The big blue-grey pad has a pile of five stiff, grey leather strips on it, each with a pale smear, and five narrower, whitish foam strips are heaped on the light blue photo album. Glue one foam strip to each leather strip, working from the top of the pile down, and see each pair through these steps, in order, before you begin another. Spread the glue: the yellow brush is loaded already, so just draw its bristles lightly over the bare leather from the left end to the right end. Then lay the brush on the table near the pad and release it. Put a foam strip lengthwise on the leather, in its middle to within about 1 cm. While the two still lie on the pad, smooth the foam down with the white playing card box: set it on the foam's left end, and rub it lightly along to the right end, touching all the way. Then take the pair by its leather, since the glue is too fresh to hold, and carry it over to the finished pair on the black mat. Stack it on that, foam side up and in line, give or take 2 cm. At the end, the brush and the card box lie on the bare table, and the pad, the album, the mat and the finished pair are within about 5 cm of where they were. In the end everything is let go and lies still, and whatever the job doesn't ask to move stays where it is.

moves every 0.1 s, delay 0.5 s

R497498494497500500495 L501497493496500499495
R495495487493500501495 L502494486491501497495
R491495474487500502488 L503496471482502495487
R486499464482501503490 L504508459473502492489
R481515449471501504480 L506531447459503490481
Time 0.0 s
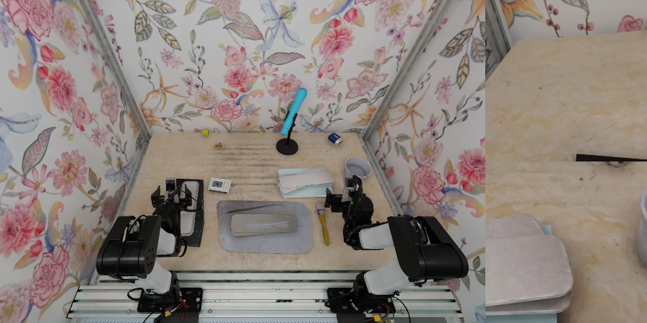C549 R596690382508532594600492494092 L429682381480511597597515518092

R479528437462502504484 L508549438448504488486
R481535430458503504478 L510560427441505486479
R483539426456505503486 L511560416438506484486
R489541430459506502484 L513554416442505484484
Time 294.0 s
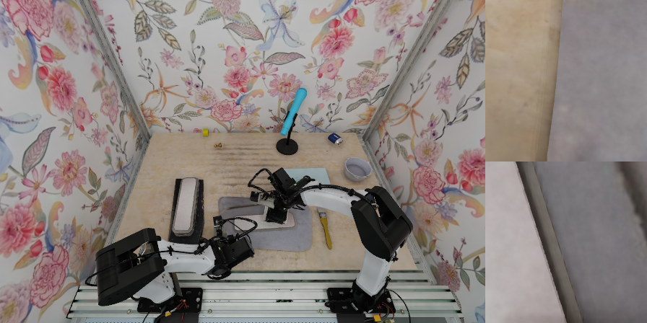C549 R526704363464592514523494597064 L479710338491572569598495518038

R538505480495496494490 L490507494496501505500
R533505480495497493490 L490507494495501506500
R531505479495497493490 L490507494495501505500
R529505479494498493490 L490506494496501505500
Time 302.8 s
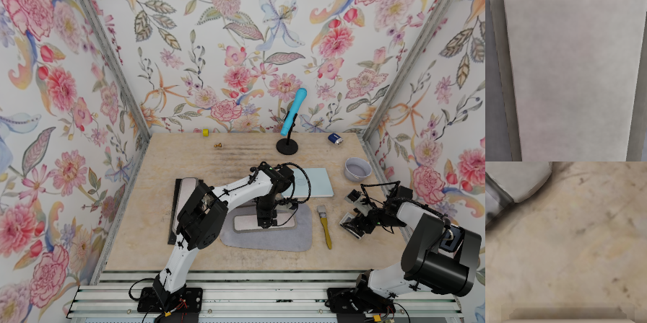C549 R602697358460581542572499570082 L516697356500600501507501400090

R499491497
R500491499
R501491501
R501492501
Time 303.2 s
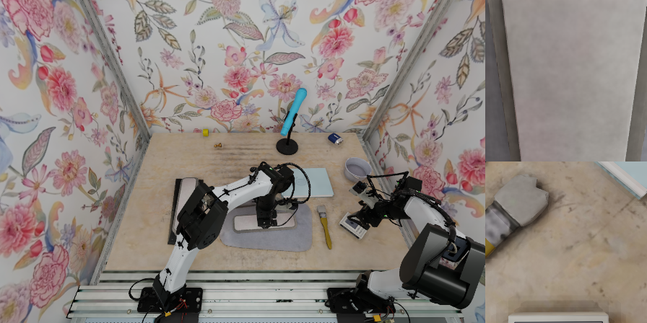C549 R601689357459582541572501570082 L515698356500600501507501400090

R501495501
hold
hold
hold
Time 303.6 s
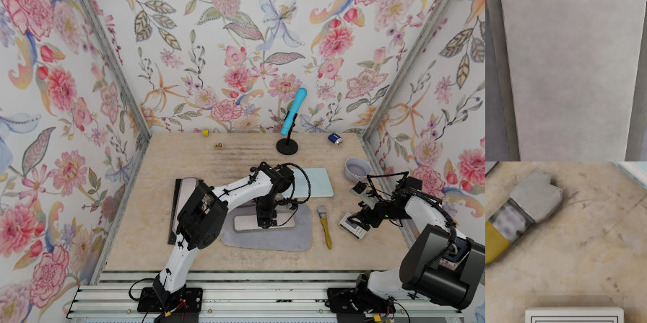C549 R601688356459582540572502570082 L515698356500600501507501400090

hold
L500507499
L500514499
L501523500500499500500
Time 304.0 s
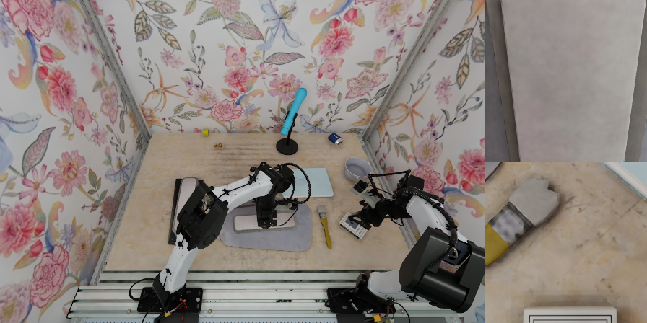C549 R601687356459582540571501570082 L515698355500600501507500400090

L504528503
L506526505502499498500
L507521506503499497500
L508510507503499496500
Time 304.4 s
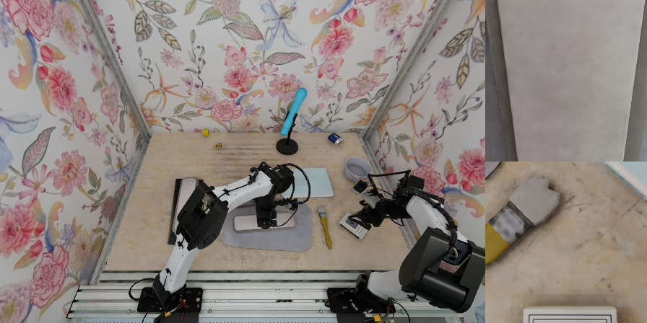C549 R601687356459582540571501570082 L514699355499600499507499400090

L508503507504499496500
L507501505503499497500
L507501505503499497500
L507501505503499497500
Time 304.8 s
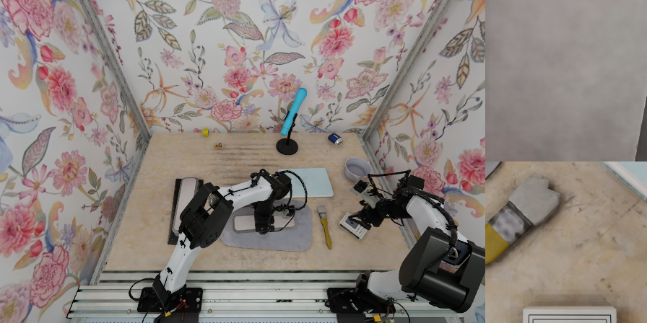C549 R601687356459582540571501570082 L513708354497600498507498400090

L507501505503499497500
L506501505503500497500
L505501504502500498500
L505501504502500498500
L505501504
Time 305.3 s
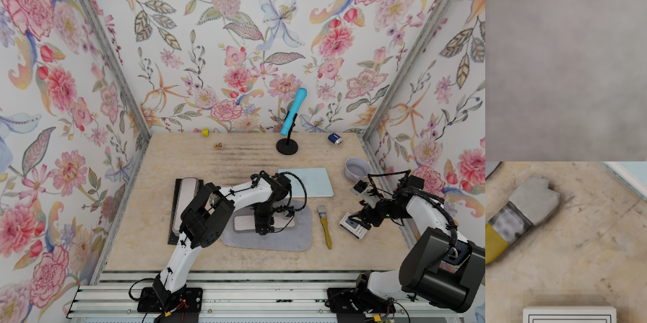C549 R601687356459582540571501570082 L513709354497600498508498400090

L505501504502500498479
L504501503502500498479
L502500501501500499487
L500500499500500500494
